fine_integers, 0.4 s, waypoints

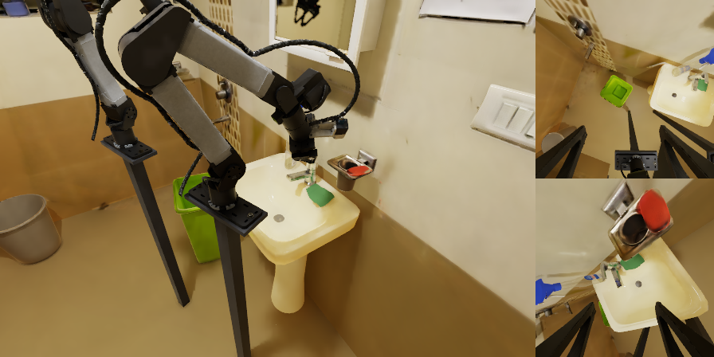R 264 -311 257, 60 -4 -80, -69 -53 -49, 78. L 283 279 493, 48 2 -88, -1 -100 -2, 93. Camera -319 -622 638, 63 50 -60, 62 -78 0
26439,-31131,25657,-23974,13471,-8233,7819,28311,27944,49271,-30230,168,-7784,9320

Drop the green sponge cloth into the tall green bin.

29817,-29396,14061,-18104,18741,-9050,7802,28306,27942,49269,-30232,168,-7781,9320
